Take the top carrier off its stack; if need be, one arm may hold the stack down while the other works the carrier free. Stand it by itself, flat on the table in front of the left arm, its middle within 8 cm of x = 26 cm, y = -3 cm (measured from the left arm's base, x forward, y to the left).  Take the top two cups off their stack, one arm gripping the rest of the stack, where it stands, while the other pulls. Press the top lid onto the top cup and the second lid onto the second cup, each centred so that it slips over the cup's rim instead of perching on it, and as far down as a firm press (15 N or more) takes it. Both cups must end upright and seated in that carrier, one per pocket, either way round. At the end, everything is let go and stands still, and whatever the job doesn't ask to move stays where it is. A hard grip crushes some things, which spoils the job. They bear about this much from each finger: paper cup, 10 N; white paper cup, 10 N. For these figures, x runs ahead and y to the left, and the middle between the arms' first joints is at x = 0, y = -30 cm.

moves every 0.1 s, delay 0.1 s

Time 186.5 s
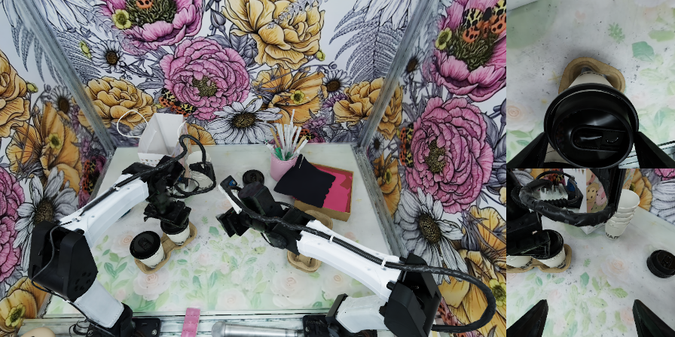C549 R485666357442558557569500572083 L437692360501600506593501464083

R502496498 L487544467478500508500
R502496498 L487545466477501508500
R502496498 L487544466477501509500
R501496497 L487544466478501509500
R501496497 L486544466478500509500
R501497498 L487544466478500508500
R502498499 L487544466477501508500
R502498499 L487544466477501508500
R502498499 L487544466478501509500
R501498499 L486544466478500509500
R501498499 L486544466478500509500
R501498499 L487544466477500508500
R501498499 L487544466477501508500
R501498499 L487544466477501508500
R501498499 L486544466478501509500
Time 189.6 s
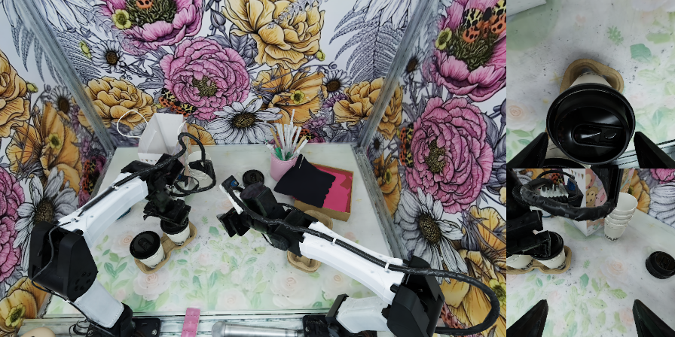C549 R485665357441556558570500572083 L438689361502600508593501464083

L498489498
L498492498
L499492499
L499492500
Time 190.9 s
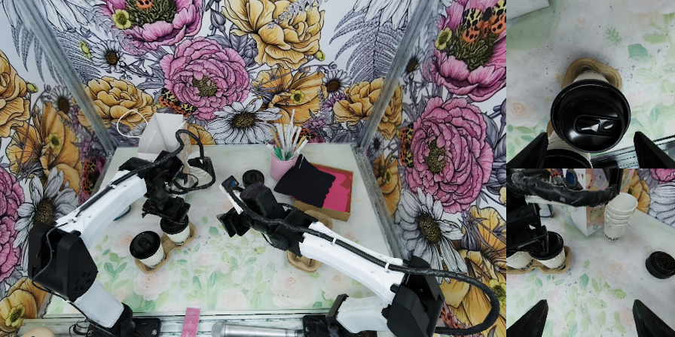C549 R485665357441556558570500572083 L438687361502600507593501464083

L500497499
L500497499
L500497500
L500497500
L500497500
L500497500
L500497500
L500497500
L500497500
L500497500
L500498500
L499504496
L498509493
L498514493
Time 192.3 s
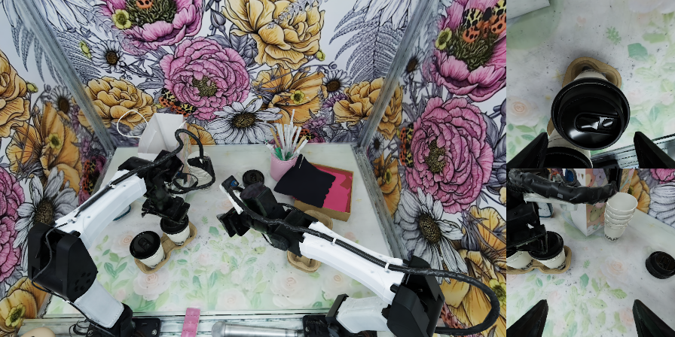C549 R485665357441556558570500572083 L437686360502600507593501464083

L499517496
L499521497498501501500
L498523495496501502500
L498520495496500502500
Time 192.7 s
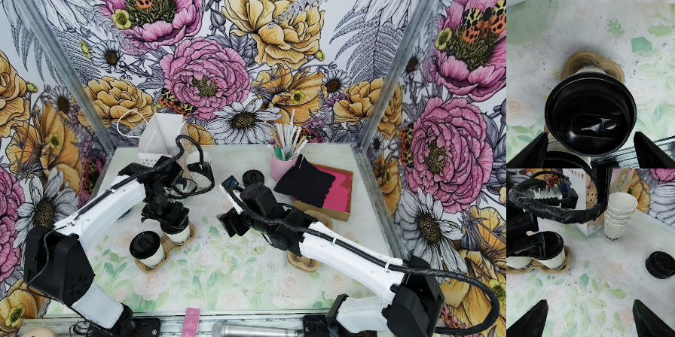C549 R485665357441556558570500572083 L437690358501600506593501464083

L497521493494500502500
L496522492493500503500
L495525490492500504500
L495527488491501504500
L494529487489500504500
L493531485488500505500
L493533483487500505500
L493535481486501506500
L493535481486501506500
L493535481486500506500
L492535482486500506500
L492535482486500506500
L492535482486500506500
L492535482486500506500
L492534482486500506500
L492535482486500506500
L492534482486500506500
L492534482486500506500
L491538479484500506500
L490541477483500507500
L490543476482500508500
L490545473480501508500
L488547472479500508500
L487547470479500508500
L487547469478500509500
L488547469478501509500
L488547469479501509500
L488547469479500509500
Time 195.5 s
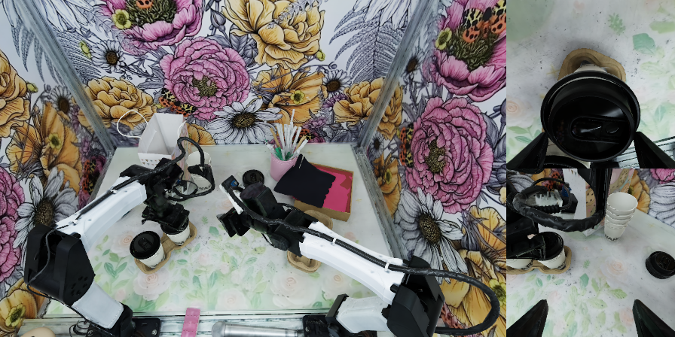C549 R485665357441556558570500572083 L437691357501600505593501464083

L487547470479500509500
L487547470479500509500
L487547470479500508500
L488547469479500508500
L488547469479500508500
L488547469479501509500
L488547469479500509500
L490537477484500507500
L493528485489500505500
L495520491493500503500
L497515496496500502500
L499507501499500501500
L501498505503500499500
L501493505
L501488505
L497470500502504500500
L492456493501508501500
L483465482499515502500
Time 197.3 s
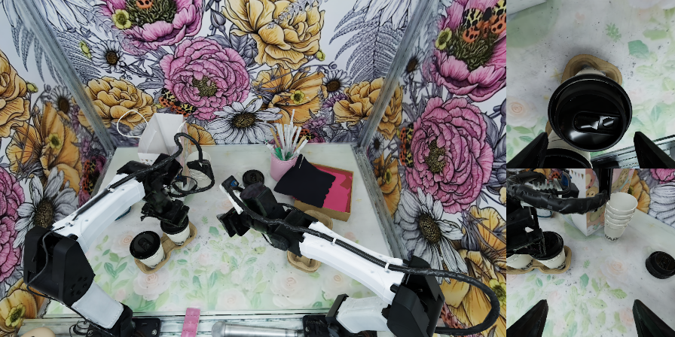C549 R485665357441556558570500572083 L437686359502600508593501463083

L475480473498521503500
L470496466496525504500
L470505466495528504500
L472507468495530503500
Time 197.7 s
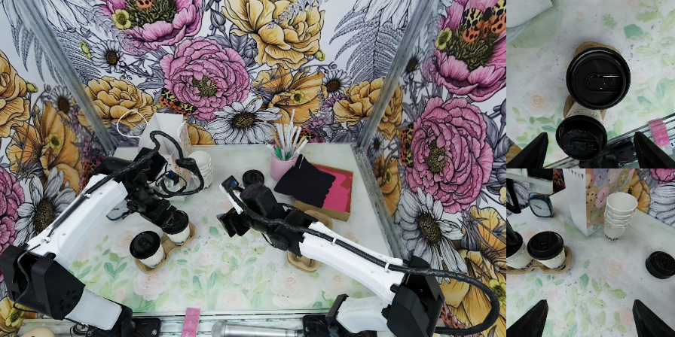C549 R485665357441556558570500572083 L430677353503599510585503447083

L474507470496531503500
L483506479497524502500
L488513483497520501500
L491519487497516501500
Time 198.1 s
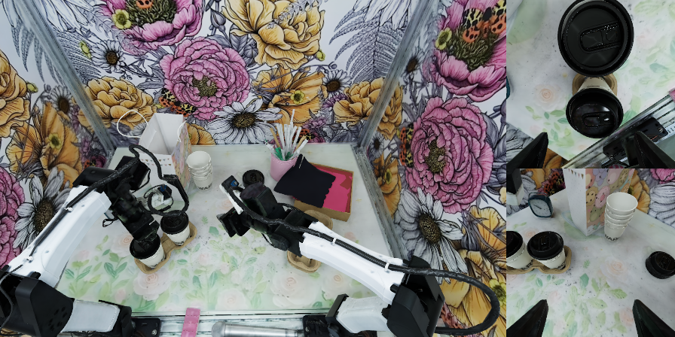C549 R485665357441556558570500572083 L422677346502600508570505428083

L491523488497513500500
L493519493499511500500
L496514497500509499500
L499513500500506499500
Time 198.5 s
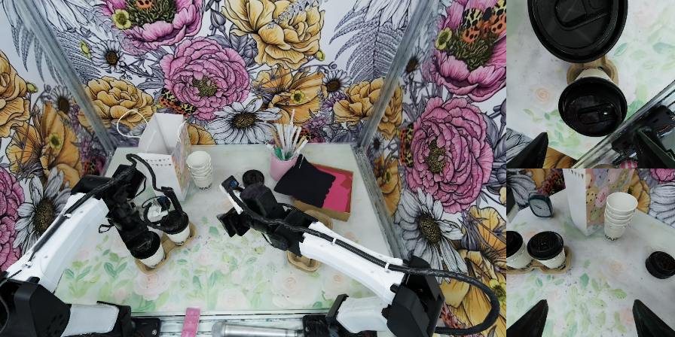C549 R485665357441556558570500572083 L419682342501600505561503421083

L501513501500504499500
L501515500
L501515500
L501515500
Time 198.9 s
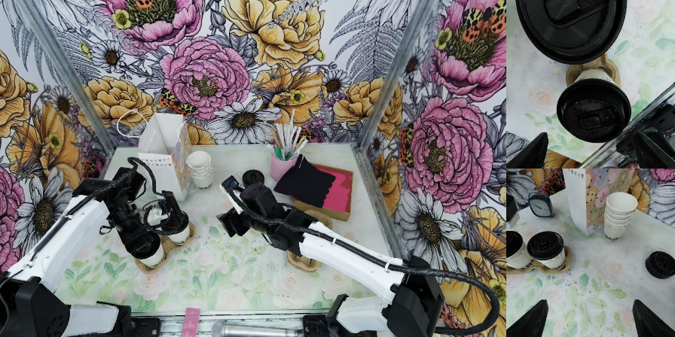C549 R485665357441556558570500572083 L419684342501600504557503418083

L501512501
L501509501
L501507501
L501506500
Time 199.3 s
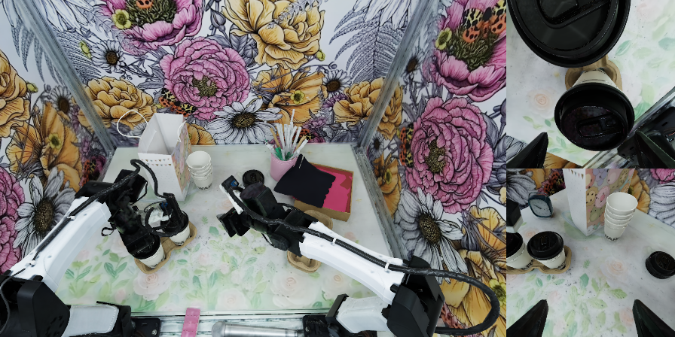C549 R485665357441556558570500572083 L419686342501600505557504418083

L501506499
L501506498
L501506498
L501506498
L501506498
L501506498
L501505498
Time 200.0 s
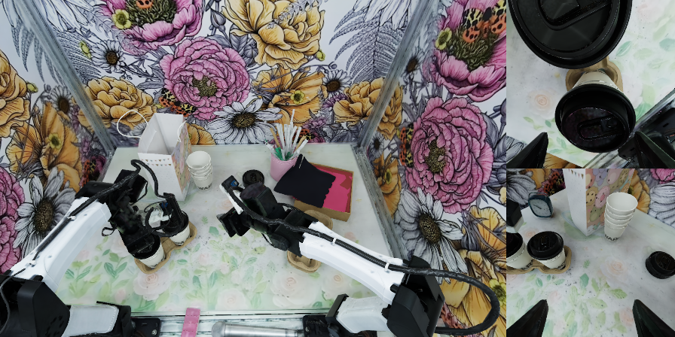C549 R485665357441556558570500572083 L419687342501600505557503418083

L501503500
hold
hold
hold
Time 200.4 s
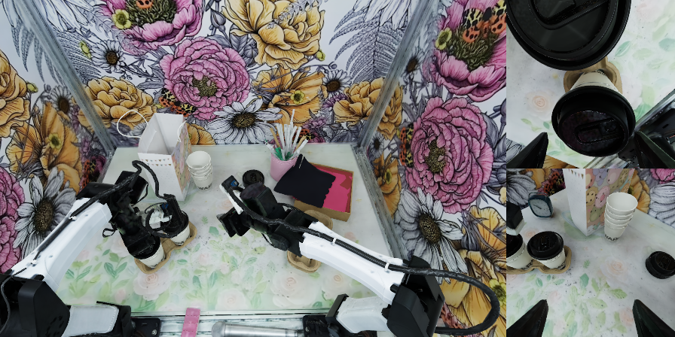C549 R485665357441556558570500572083 L419688342502600505557503418083

hold
L499504499
L499508499
L499509499
L500508501
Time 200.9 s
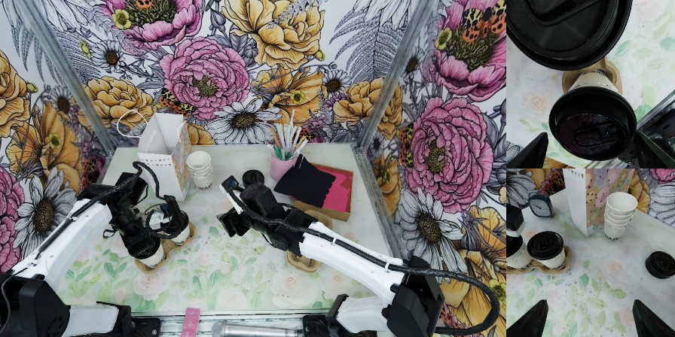C549 R485665357441556558570500572083 L419689341502600504557502418083

L500507500500500500500
L500507499499500500500
L499509498498500501500
L498508499
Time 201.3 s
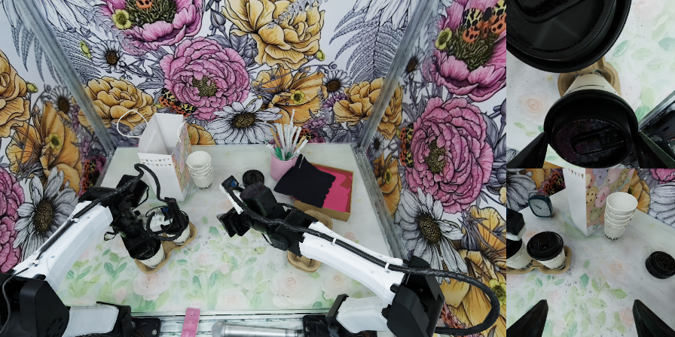C549 R485665357441557558570500572083 L420691341503600503557501418083

L497510497497500502500
L497512496495500503500
L496513495495500503500
L496513495495500503500
L496513496495500503500
L496512496495500503500
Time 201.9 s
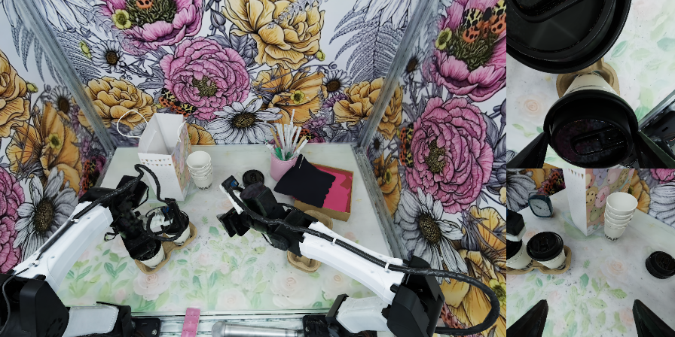C549 R485665357441557558570500572083 L420691340504600503557500418083

L495512496495500503500
L495512496495500503500
L495512496495500503500
L495512496496500504500
L496512496496500504500
L494517494493500504500
L492521492490500505500
L491525488488500505500
L491528486486500505500
L492529483486500505500
L492529482486500506500
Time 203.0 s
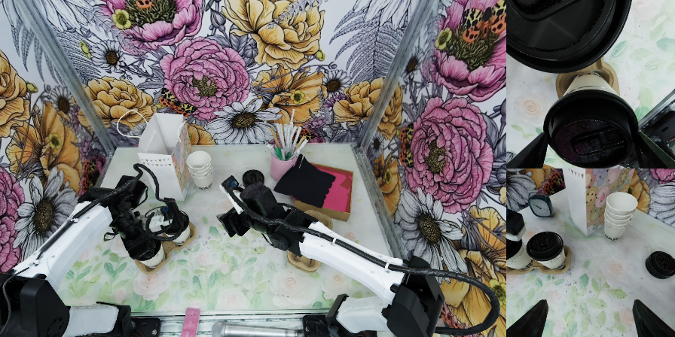C549 R485665357441557558570500572083 L420691340505600503557500418083

L492530481485500506500
L491531479484500506500
L491533477482500507500
L490535475481500507500
L490535475481500507500
L491535475481500507500
L491535475481500507500
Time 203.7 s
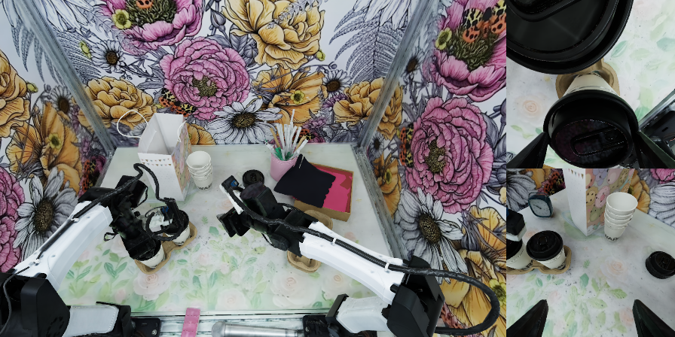C549 R485665357441557558570500572083 L419692340505600502557499418083

L490535475481500507500
L491534475481500507500
L491535475481500507500
L491534475481500507500
L490534475481500507500
L490534475482500507500
L491534475481500507500
L492529480485500506500
L493524486488500505500
L494518491492500505500
L495512496495500504500
L495509499497500504500
L496506502498500503500
L497501504501500503500
L498496506503500503500
L498491506503500503500
L498485506502499503500
L496467505502498502500
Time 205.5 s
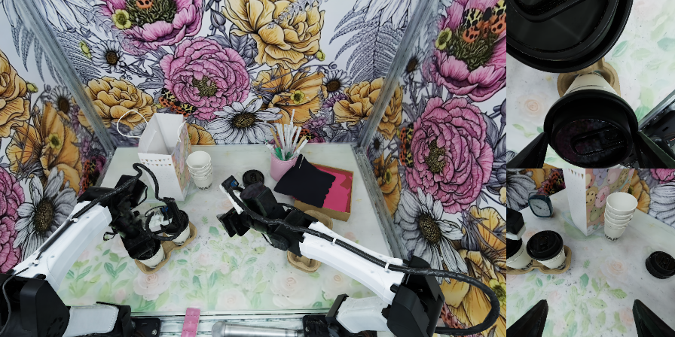C549 R485665357441557558570500572083 L419691341504600504557501418083

L495450501501497501500
L487449499502491500500
L479457494500486498500
L474472490499481496500
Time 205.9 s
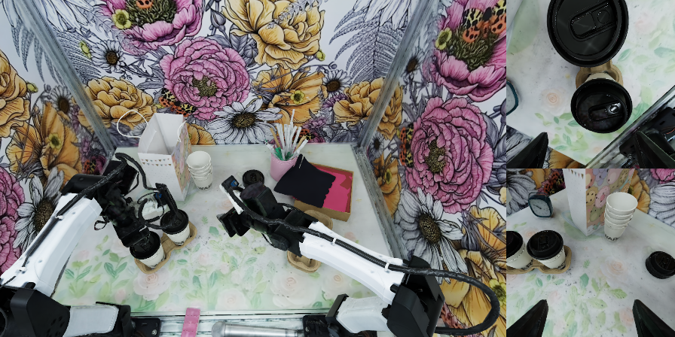C549 R485665357441557558570500572083 L417676345504599511560506420083

L475476491500480494500
L477478494503480493500
L478477498504480493500
L487483499503487495500
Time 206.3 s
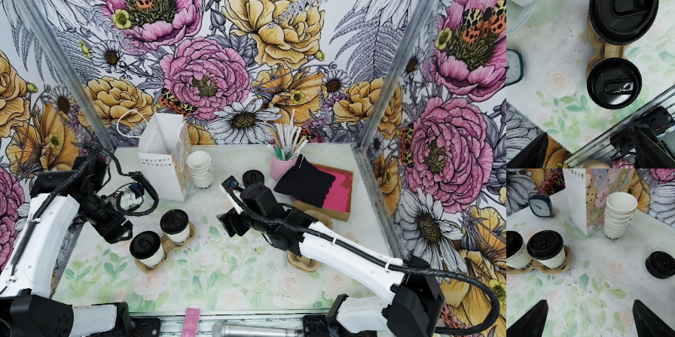C549 R485665357441557558570500572083 L408670343506599514576504435083

L497489499502493496500
L503494499500498497500
L503495499
L503495499
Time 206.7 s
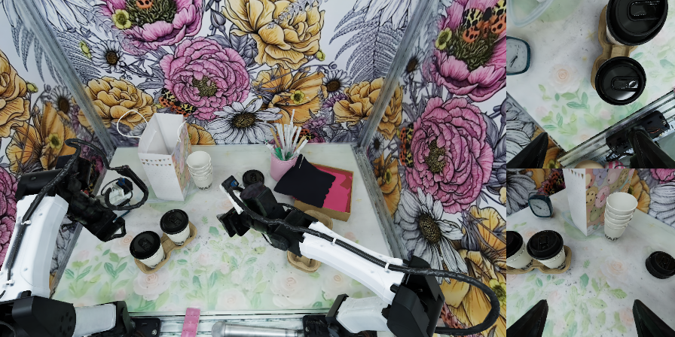C549 R485665357441557558570500572083 L405667343508598517581503442083

L502495500
L502495501
L502495501
L502495501
L502495501
L501495501
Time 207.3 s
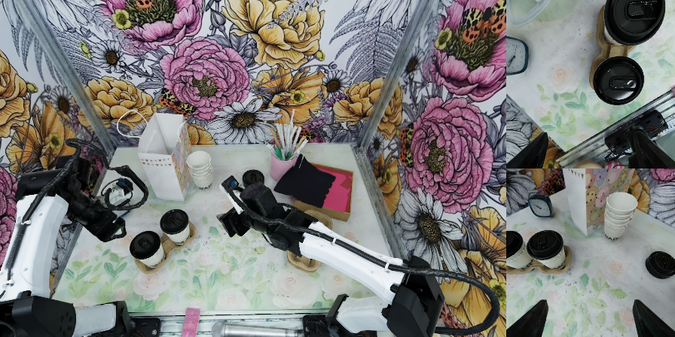C549 R485665357441557558570500572083 L405667343509598516581502442083

L501497501
hold
hold
hold
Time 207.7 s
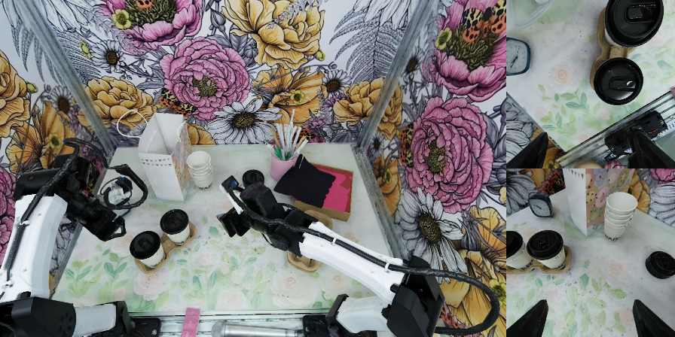C549 R485665357441557558570500572083 L405666343509598517582503442083

hold
hold
hold
hold
hold
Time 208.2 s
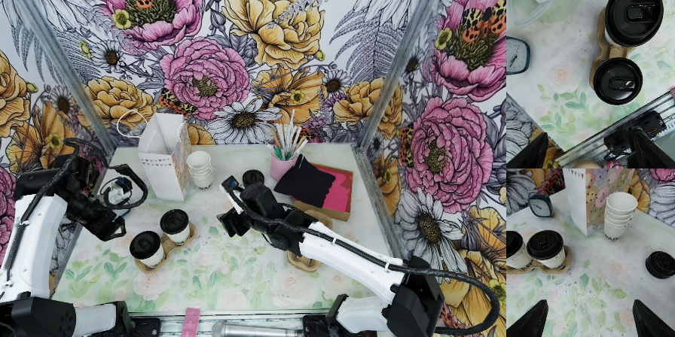C549 R485665357441557558570500572083 L405666343509598517582502443083

hold
hold
hold
hold
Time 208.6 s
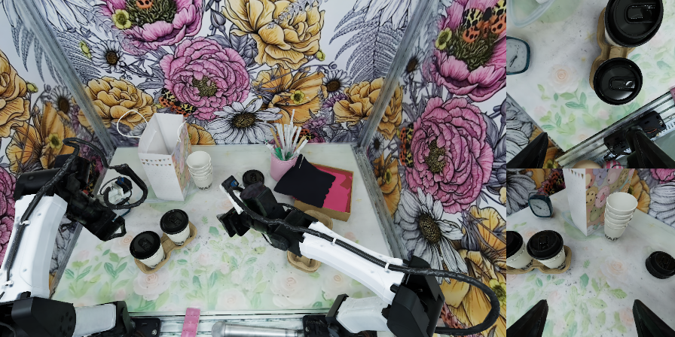C549 R485665357441557558570500572083 L405666343509598517582502443083

hold
hold
hold
hold
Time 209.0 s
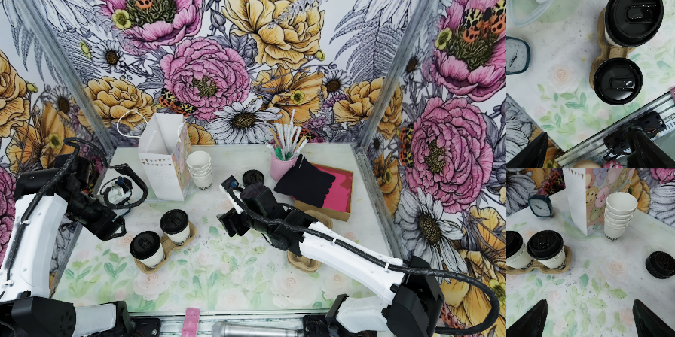C549 R485665357441557558570500572083 L405666343509598517582502443083

done
